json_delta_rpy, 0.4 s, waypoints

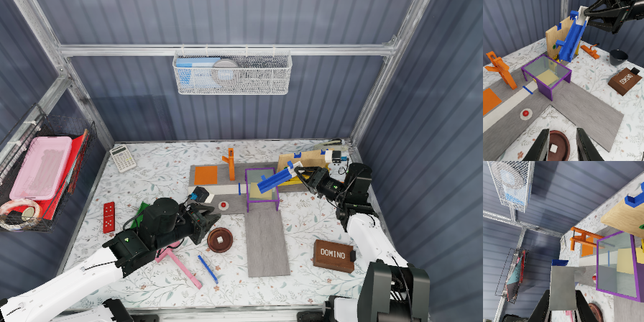R 380 -229 257, 68 71 -19, 14 -37 -92, 19. L 244 34 249, 57 -69 -44, -76 -65 3, 25. Camera -113 -45 925, 63 0 -78, -2 -100 -1

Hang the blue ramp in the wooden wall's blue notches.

{"right": {"position": {"x": 55.6, "y": -126.3, "z": -19.0}, "rotation": {"roll": 13.9, "pitch": 7.4, "yaw": -14.3}, "grip": 0.00}, "left": {"position": {"x": -0.8, "y": 0.7, "z": 0.1}, "rotation": {"roll": -0.1, "pitch": 0.1, "yaw": -0.1}, "grip": 0.29}}
